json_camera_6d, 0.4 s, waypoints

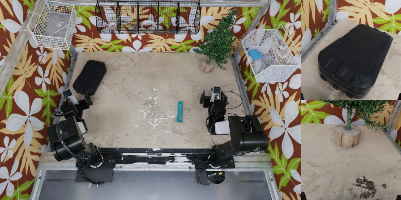R 353 -40 1013, 18 -73 66, 98 9 -17, 91. L -395 -25 999, -16 -71 68, 96 -27 -6, 91. Camera 980, 0 -48 -88
{"right": {"position": [0.353, -0.040, 1.013], "rotation": [-0.065, -0.674, -0.736, 0.982, 0.089, -0.169], "gripper": 0.091}, "left": {"position": [-0.395, -0.025, 0.999], "rotation": [-0.226, -0.647, -0.728, 0.960, -0.273, -0.056], "gripper": 0.091}}

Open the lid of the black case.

{"right": {"position": [0.353, -0.040, 1.013], "rotation": [-0.065, -0.674, -0.736, 0.982, 0.089, -0.169], "gripper": 0.091}, "left": {"position": [-0.421, -0.026, 1.000], "rotation": [-0.295, -0.651, -0.700, 0.944, -0.312, -0.108], "gripper": 0.091}}
